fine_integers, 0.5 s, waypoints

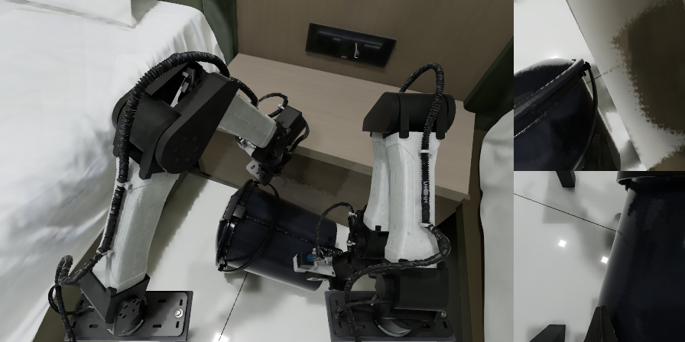R 112 -131 201, -1 63 -78, 100 0 -1, 0. L 368 -28 305, 35 -1 -94, 65 -72 25, 0. Camera -86 -2 914, 60 1 -80, 0 -100 -1
11242,-13108,20057,-18267,-18285,-6313,0,36766,-2761,30497,27399,11134,4976,0

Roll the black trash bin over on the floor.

10734,-10438,19889,-15928,-18725,-7715,0,36600,-2584,30261,27465,11229,4948,0
